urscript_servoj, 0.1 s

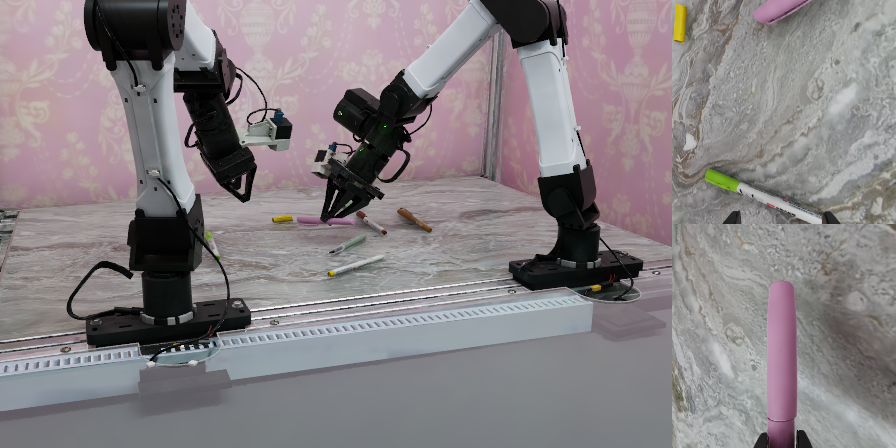R joints 37 105 61 -18 -24 27, 286 -2 51, 10 58 -81, 32 -79 -53, 11. L joints -23 74 48 -34 9 59, 276 157 113, 38 -34 -86, -92 -18 -34, 35. Camera -898 383 376, 91 -31 -26, -32 -95 0
servoj([0.6492, 1.8289, 1.0591, -0.3077, -0.4165, 0.4627]) # right
rq_move(226) # right
servoj([-0.4030, 1.2926, 0.8359, -0.5961, 0.1618, 1.0214]) # left
rq_move(158) # left

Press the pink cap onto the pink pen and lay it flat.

servoj([0.7404, 1.7978, 1.0221, -0.1152, -0.1586, 0.7025]) # right
rq_move(255) # right
servoj([-0.4050, 1.2511, 0.7689, -0.6876, 0.2775, 0.8229]) # left
rq_move(156) # left
